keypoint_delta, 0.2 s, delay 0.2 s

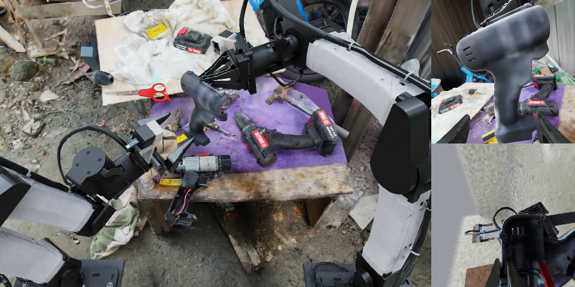R -19 423 436, -94 16 -29, 18 98 -4, 7. L -81 525 393, 74 -13 66, 66 28 -69, 70. Camera 730, 0 83 56, 100 0 0

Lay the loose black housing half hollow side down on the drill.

R504491495501502498498488499 L500504496504505494499503502
